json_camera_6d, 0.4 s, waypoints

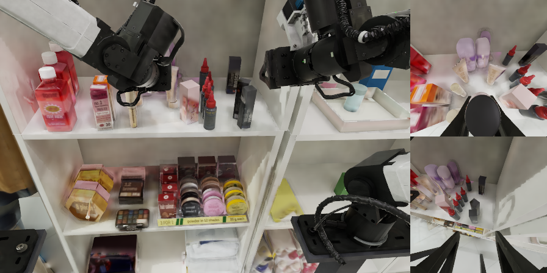R 145 -127 579, -28 -4 96, 95 -14 27, 60. L -122 -135 647, -5 -14 99, 100 1 6, 30. Camera 420, 5 -79 -61
{"right": {"position": [0.145, -0.127, 0.579], "rotation": [-0.126, -0.989, -0.083, 0.951, -0.144, 0.275], "gripper": 0.060}, "left": {"position": [-0.122, -0.135, 0.647], "rotation": [0.020, -0.990, -0.137, 0.998, 0.012, 0.056], "gripper": 0.030}}

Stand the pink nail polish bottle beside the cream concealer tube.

{"right": {"position": [0.145, -0.127, 0.579], "rotation": [-0.126, -0.989, -0.082, 0.951, -0.144, 0.274], "gripper": 0.060}, "left": {"position": [-0.100, -0.095, 0.670], "rotation": [-0.015, -0.999, -0.030, 0.996, -0.017, 0.091], "gripper": 0.025}}
